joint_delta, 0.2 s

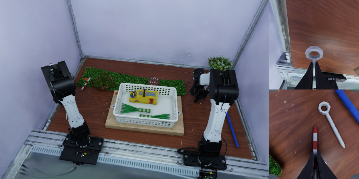R joints 5 112 66 -23 17 35, 419 -321 18, 37 -27 -89, -56 -83 2, 10. L joints 39 94 59 -62 -3 22, 180 461 53, -13 -5 -99, 29 -96 1, 7. Camera -440 -13 882, 70 9 -71, 15 -99 1

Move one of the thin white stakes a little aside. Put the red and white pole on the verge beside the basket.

R523378536377455407490 L486433443511481714493
